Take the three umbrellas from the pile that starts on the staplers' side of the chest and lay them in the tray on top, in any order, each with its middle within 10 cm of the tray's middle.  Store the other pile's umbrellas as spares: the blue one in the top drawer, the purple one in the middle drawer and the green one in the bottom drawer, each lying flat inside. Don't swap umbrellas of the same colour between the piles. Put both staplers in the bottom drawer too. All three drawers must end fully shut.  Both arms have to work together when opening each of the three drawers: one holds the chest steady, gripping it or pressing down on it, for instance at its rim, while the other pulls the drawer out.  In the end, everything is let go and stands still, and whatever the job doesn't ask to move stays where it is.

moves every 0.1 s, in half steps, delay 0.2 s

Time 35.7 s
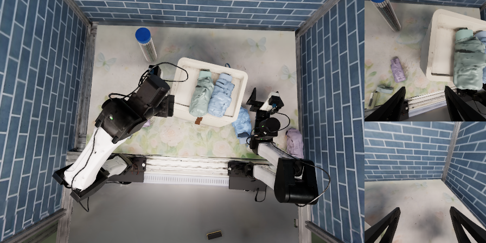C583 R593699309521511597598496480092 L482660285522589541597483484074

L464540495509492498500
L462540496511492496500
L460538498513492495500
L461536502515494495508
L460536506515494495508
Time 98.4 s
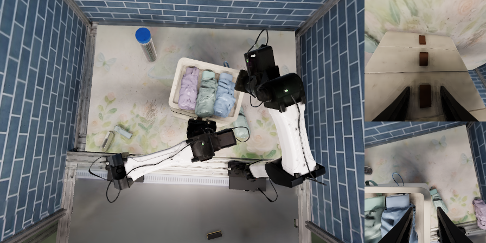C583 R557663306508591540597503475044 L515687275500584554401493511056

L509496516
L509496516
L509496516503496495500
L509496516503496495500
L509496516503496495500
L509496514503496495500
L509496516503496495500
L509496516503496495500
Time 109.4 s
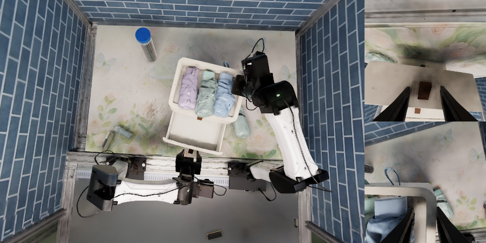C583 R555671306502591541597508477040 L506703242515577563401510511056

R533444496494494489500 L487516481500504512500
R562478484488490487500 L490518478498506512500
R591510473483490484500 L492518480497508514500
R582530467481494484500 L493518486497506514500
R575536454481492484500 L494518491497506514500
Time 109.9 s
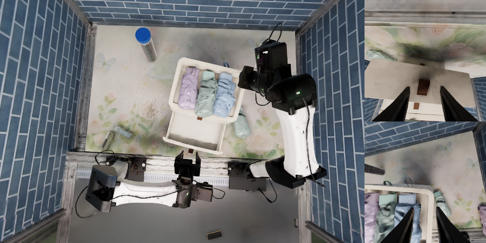C583 R557657308498590544598511481040 L505702240515575564401512510056

R570534445483492484500 L493518495497506514500
R580540438480492486500 L495518495497506514500
R570528455487496485500 L495518495497506514500
R568534456487496485510 L495518495497506514500
R568540455487494485510 L495518495497506514500
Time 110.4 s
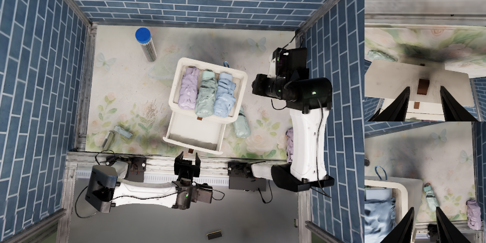C583 R572664301500594533598506483040 L505702239515575564401512510056

R578550444483494484505 L495518495497506514500
R568534456489496485500 L495518495497506514500
R564532458489494484509 L495518495498506512500
R566538456487492483509 L497518495498504510500
R580550447483492482505 L499516496498502508500
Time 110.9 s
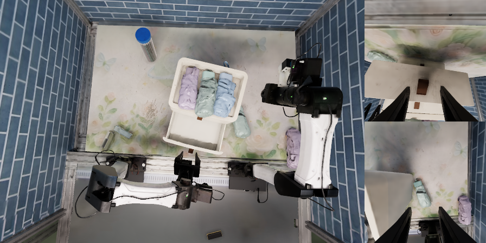C583 R582670295502596528599502485052 L505702239515575564401510511056

R566538454487496485500 L499514496499502506500
R562538453487494485509 L499512496499500506500
R563540451487492485509 L499510496
R573550441482492486505 L499510496
R561540449484494487500 L501510496
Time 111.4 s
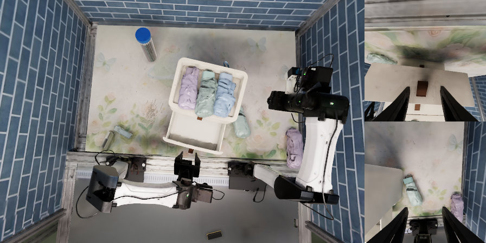C583 R593677289505597523599498488064 L505703239514576564401508512056

R557540448484492489508 L501508496
R556542444482492488508 L501508496
R567550432480492488505 L501506496
R552540443482494488500 L501506496
R550540443482492488508 L501506496
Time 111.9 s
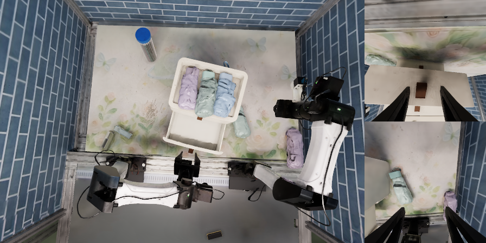C583 R604685282507598518599495491075 L504704239513576564401506512056

R555542440482492488508 L500506498
R566550427478492487500 L502504498
R553540437480494490500
R551538439480492488506
R556542436478492487506
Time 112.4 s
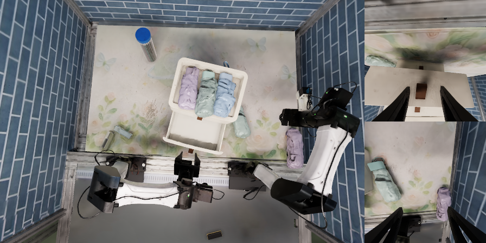C583 R616693274509599512599492493083 L504704239512576564401506512056

R566552424474494489500
R552540435478494489500
R549542436477494491500
R547548436475494493500
R551554429473498494500
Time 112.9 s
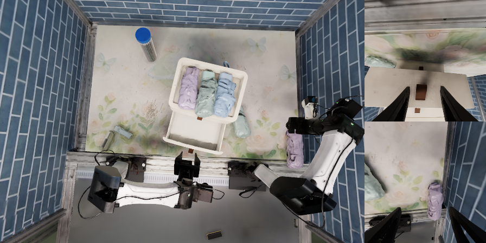C583 R626698267513599509599487496088 L504705239512576563401505512056

R542552435475498495500
R528548442476498497500
R519544447478498500500
R513542447477500502500
R508540449477502504500
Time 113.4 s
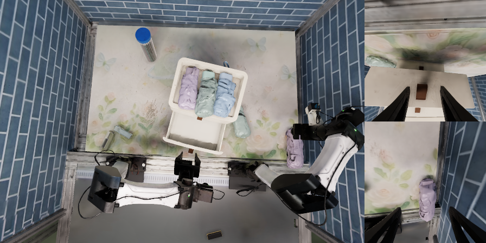C583 R635704261517599505599484497088 L505704239512576563401506512056

R504536450477502504500
R502534451479504504500
R499530453479504504500
R493532454478504506500
R489534453478504506500
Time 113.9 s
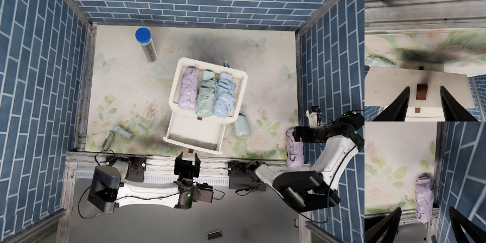C583 R638708258517599503599483496088 L505704239512576563401506512056

R487534453478504508500
R489530455478502506500
R490524459478502506500
R487522461478502506500
R487520461480502506500
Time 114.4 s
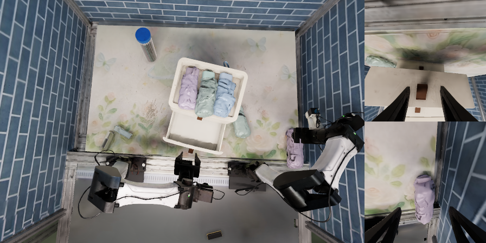C583 R638709257516599502599484496088 L505704239512576563401506512056

R487520461481502504500
R487518461481502504500
R487518461481502504500
R486518460480502506500
R486518460481504504500
R486518460481504504500
R486518460481504504500
R487518461481502504500
R487518461481502504500
R488514467483502505500
R490512469485502505500
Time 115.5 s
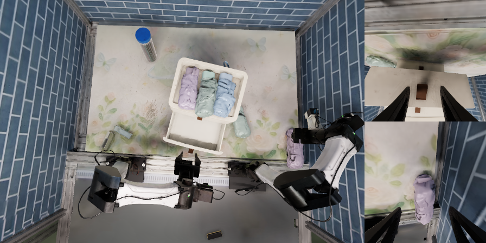C583 R638711256516599500599484497088 L505704239512576563401506512056

R489512471485502505500
R489512471487502505500
R489512471487502505500
R489512471487502505500
R489512473487502505500
R487512473487502505500
R489510475487502505500
R488510477489502504500
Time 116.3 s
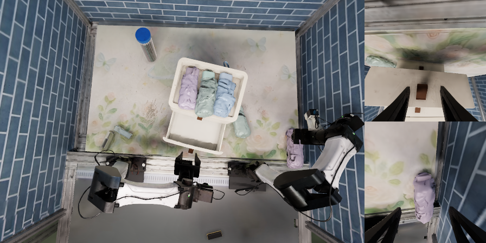C583 R638711255516599499599484496088 L505704239512576563401506512056

R490510480489502504500
R490510480489502504500
R491508482489502504500
R491508482491500504500
R491508482491500504500
R491508482491500504500
R491508482491502504500
R491508482489502504500
R491508482489502502500
R491508482491502502500
R491508482491502504500
R491506482491500504500
R493506482491500502500
R493506482491502502500
R502514488494502499500
R511522496497504495500
R517548497497506495500
R521566496497506495500
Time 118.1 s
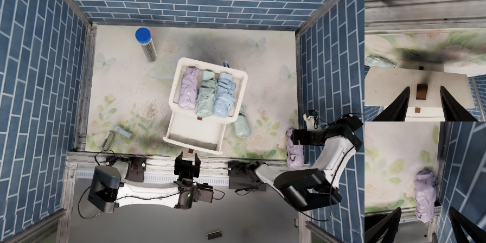C583 R638712255515599498599485497088 L505704239512576563401506512056

R518576491496506497500
R516568491496506497500
R516554493497504495500
R513534495497504495500
R508530491
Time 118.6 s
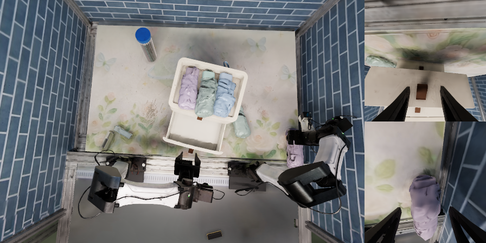C583 R639724254515599497599485495088 L505704239512576563401506512056

R503528486494502499500
R499532484491502502500
R497530483491502502500
R497528483491502502500
R495520483494502501500
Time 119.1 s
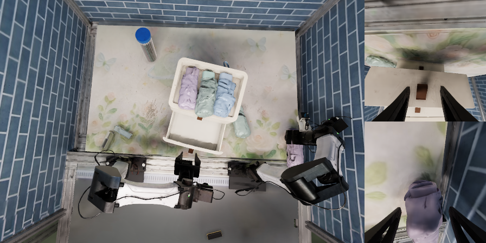C583 R640729255516599497599484495088 L505704239512576563401506512056

R495520483491502502500
R492520480491502504500
R492520480491502504500
R492516480491502504500
R493512482491502502500
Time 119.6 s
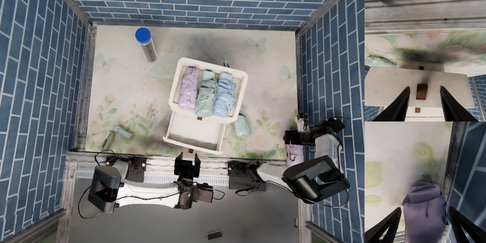C583 R640732254515599497599485494088 L505704239512576563401506512056

R493510482491502502500
R493508484491502502500
R493510484491502502500
R493510484491502502500
R493508484493502503500
R493508484493502503500
R493508484493502503500
R493508484491502502500
R493508484491500502500
R493508484491502502500
R493508484493502503500
R493508484493502503460
R493508484491502502460
R493508484491502502460
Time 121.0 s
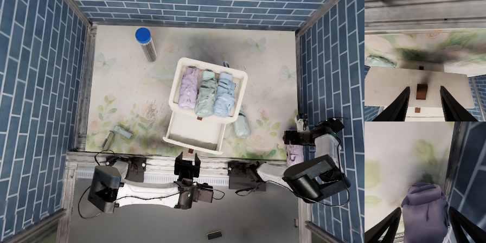C583 R640732254515599496599485494070 L505704239512576563401506512056

R493508484493502503460
R493508484493502503460
R493508484493502503460
R482500478491502506490
R473492472488502510490
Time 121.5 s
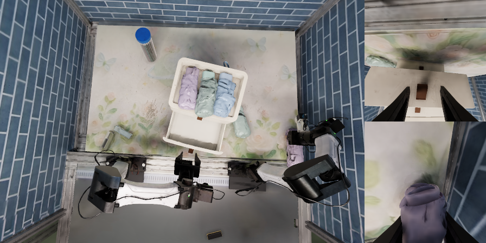C583 R640732254515599496599485494053 L505704239512576563401506512056

R460464476487500512490
R447438479489500514490
R428412494493496513490
R422390515502490509490
R404388523507484507490
R390396519506482511490
R378406506504482513490
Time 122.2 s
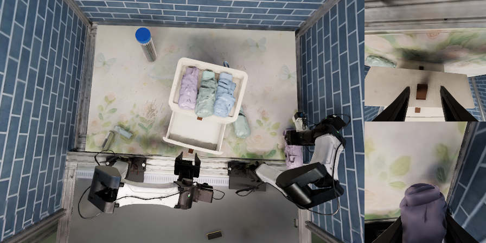C583 R629719256510599497600490501053 L505704239512576563401506512056

R374410499504482513490
R374410489506480511490
R375410483506480509490
R380410478509478506490
R383412474511478504490
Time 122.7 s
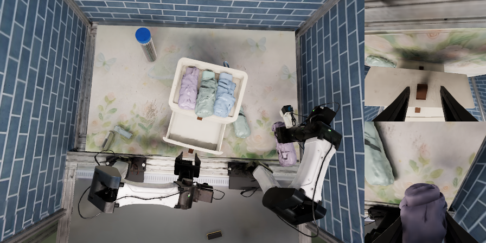C583 R606703260505600506598494519053 L505704239512576563401506512056

R389410472516476503490
R395410473520476502490
R403408476524476503490
R410408482528476504490
R414408489527476506490
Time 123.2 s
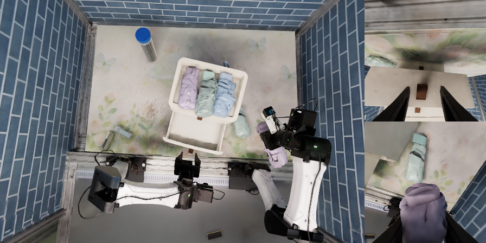C583 R585688258501598518591492540053 L505704239512576563401506512056

R417410498529476506490
R422422503525480505490
R429434506520484504490
R435442509517488505490
R432454513512490502490
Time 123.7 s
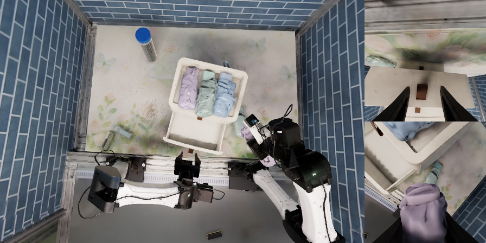C583 R563671256487593534576488563053 L505704239512576563401506512056

R426464512510488500490
R422466511508486500490
R451472511510494502490
R451480511508494500490
R444484505507490495490
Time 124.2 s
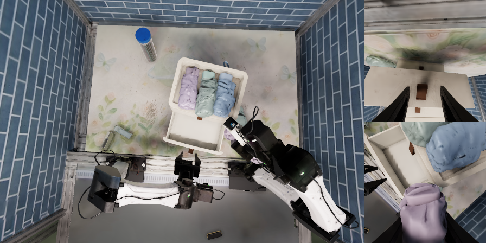C583 R548667256484594531566487574053 L505704239512576563401506512056

R422488503505484493490
R440490506505490495490
R444498507505492495490
R442498505505490493490
R424502503504484491490
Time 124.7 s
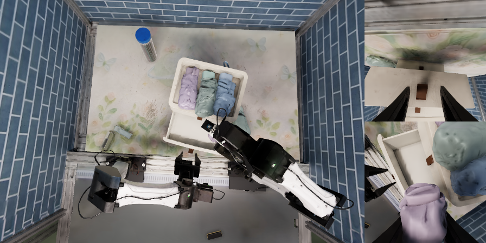C583 R535669255486596525556486582053 L505704239512576563401506512056

R440502504504488493490
R445510507504490493490
R444512507504488491490
R429518508502482488490
R444514507504484491490
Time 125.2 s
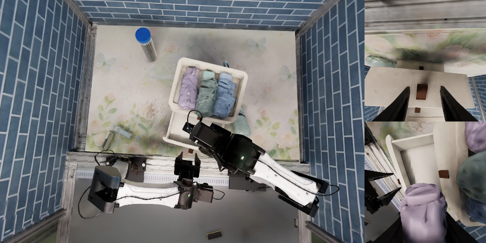C583 R522674255492598520545485588053 L505704239512576563401506512056

R448522516502484492490
R449520520502482492490
R442524523500480492490
R451522519499482494490
R464518517499486496490
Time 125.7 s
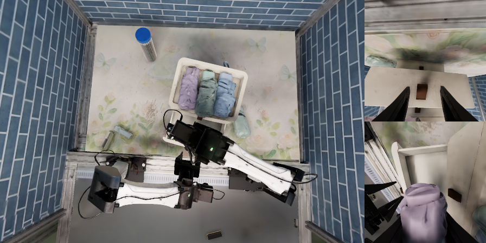C583 R512681257498599517536485592053 L505704239512576563401506512056

R472508519500490498490
R475504522500492500490
R480506520500494498490
R486506520
R488500518500496498490
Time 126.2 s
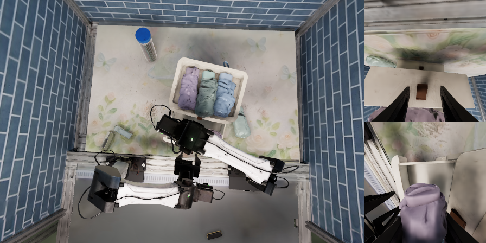C583 R504687260501599513528487595053 L505704239512576563401506512056

R491496515
R493494515
R497498514
R496498518
R495496515
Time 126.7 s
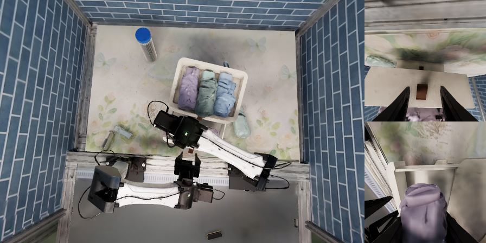C583 R502689262502599512527488596053 L505704239512576563401506512056

R496494511
R496490507
R498488508
R499488506
R499488506
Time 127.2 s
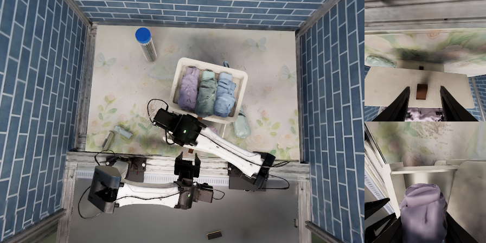C583 R501691263502599511527488596053 L505704239512576563401506512056

R499488506
R499488506
R499488506
R501490506
R503496505
R505500503
R506500501
R506500501
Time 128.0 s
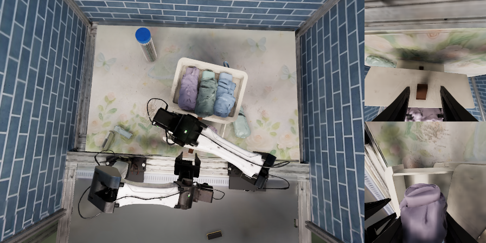C583 R500689264500599513526488596053 L505704239512576563401506512056

R506500501
R506500501
R506500501
R506500501
R506500501
R506500501
R506500501
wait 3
R497506504
R493510505
R493524507
R492536509
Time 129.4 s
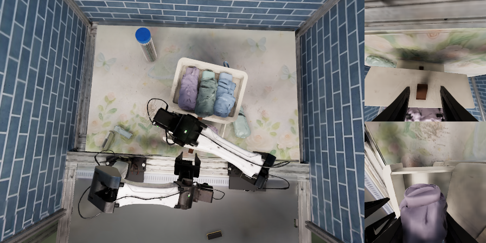C583 R501689264502599513526487596053 L505704239512576563401506512056

R494550509500500498490
R499560506501500496490
R499562506501500496490
R496562507501500496490
R495542507
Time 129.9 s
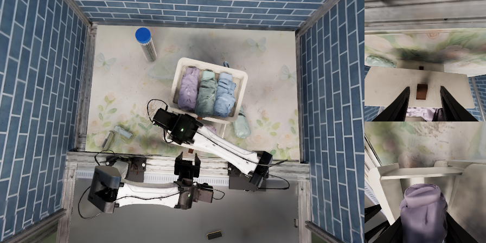C583 R501698265505599512526487596053 L505704239512576563401506512056

R495540507502500498490
R497540505
R501544504501500496490
R500534502
R500530502498502498490
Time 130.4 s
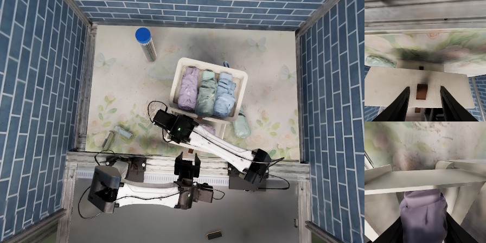C583 R501705266506599513526486596053 L505704239512576563401506512056

R502528500
R506530499499502496490
R509532498
R506526499
R509524498499502496490
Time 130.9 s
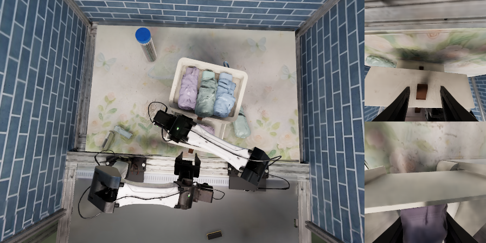C583 R501708266508599512526486596053 L505704239512576563401506512056

R509522498497504495490
R509520498
R509520498
R509516496
R509516496
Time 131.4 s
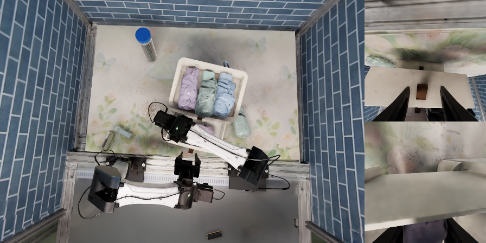C583 R501710266509599512526486596053 L505704239512576563401506512056

R509516496
R509516496
R507516495
R507514497
R503510496
R500510498
R500508498
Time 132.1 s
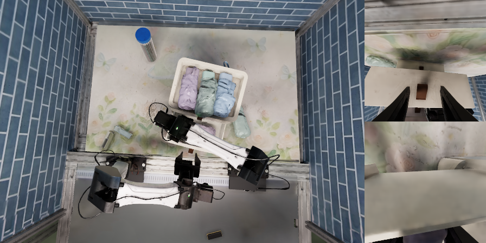C583 R502711266510599512526486596053 L505704239512576563401506512056

R501508496
R501508496
R501508496
R501508496
R501508496
R501506496
R501506496
R501506496
R501506496
R501506496
R501506496
R501506496
R500504498
R500504498
R500504498
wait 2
R500504498
R500504498
R500504498
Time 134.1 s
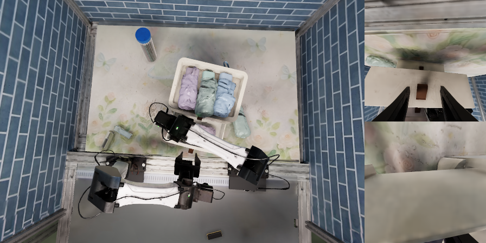C583 R502711266510599512527486595053 L505704239512576563401506512056

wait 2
R500502498498498500514
R500502498500498500511
R500502498500498500510
R498496500
R496492501
R495492503
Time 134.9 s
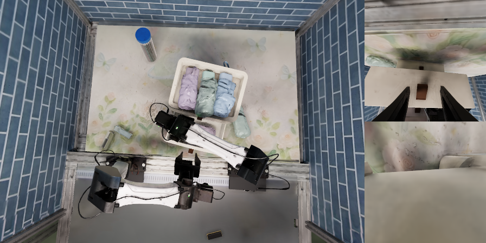C583 R503713265511599510527487595063 L505704239512576563401506512056

R500482498500496500500
R505474495500496498500
R509448494
R510422492
R501396496507500504500
R492384498515506509500
R494400499515508509500
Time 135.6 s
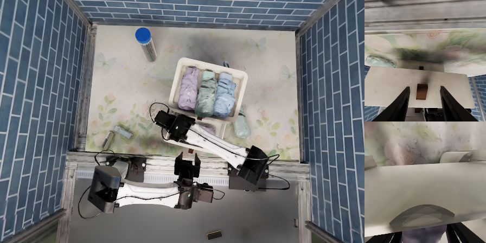C583 R504707265513599509528488595063 L505704239512576563401506512056

R484404491522514515500
R475402483527520520500
R475410485527518520500
R473404484529522526500
R475402485531526529500
